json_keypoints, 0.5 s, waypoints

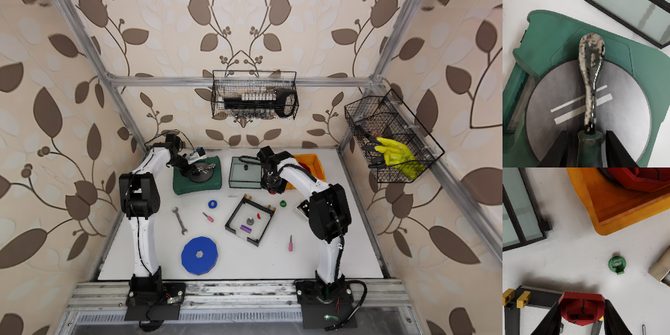R 383 -138 109, 19 -4 -98, -34 -94 -3, 41. L 516 229 77, 24 -44 -87, -87 -49 1, 36. Camera -121 -35 885, 63 -1 -78, -1 -100 0
{"right": {"points": [360.2, -133.2, 226.9, 393.2, -109.3, 109.9, 372.4, -166.7, 108.3]}, "left": {"points": [486.8, 281.3, 181.5, 491.2, 215.3, 77.5, 540.0, 242.8, 77.2]}}

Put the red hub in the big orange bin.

{"right": {"points": [443.4, -234.9, 218.4, 498.1, -200.1, 113.7, 503.6, -255.3, 112.9]}, "left": {"points": [486.8, 281.4, 181.5, 490.8, 215.1, 77.6, 540.4, 243.0, 77.3]}}
